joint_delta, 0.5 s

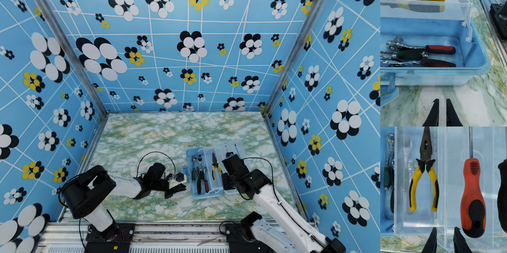R joints 31 52 45 -59 10 20, 193 -226 144, 43 4 -90, 13 -99 2, 21. L joints -44 95 26 30 33 21, 187 -12 46, 7 -85 -53, -99 -11 5, 11. Camera -114 -53 901, 63 1 -77, 1 -100 -1

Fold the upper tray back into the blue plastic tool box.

R502494467543504501499 L483534536536480480499
